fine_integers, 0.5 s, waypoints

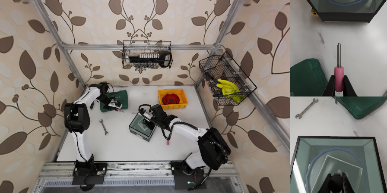R 276 -37 116, 34 62 -71, 87 -49 -1, 20. L 383 175 113, -9 -53 -85, -91 40 -14, 14. Camera -121 -35 885, 63 -1 -78, -1 -100 0
27638,-3673,11648,-22366,-13041,-9152,1974,38305,17452,11270,14356,-22916,5793,1396

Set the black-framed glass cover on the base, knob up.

27558,-3629,11796,-22397,-13016,-9158,3984,38292,17430,11274,14324,-22913,5811,1184
